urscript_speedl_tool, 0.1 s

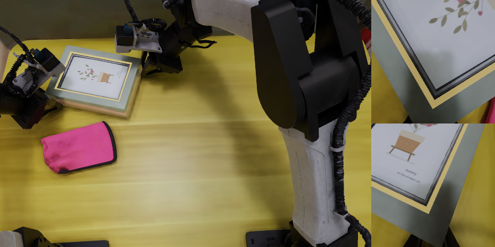R -83 528 343, -64 75 -14, -21 0 98, 22. L -278 530 252, 35 87 35, 74 -3 -67, 22. Camera 546, 2 93 36, 100 -3 0

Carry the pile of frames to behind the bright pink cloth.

speedl(in_tool([0.001, -0.010, -0.006, 0.02, -0.01, 0.01]), a=5) # right
rq_move(198) # right
speedl(in_tool([-0.011, 0.027, -0.002, -0.07, -0.04, -0.06]), a=5) # left
rq_move(199) # left
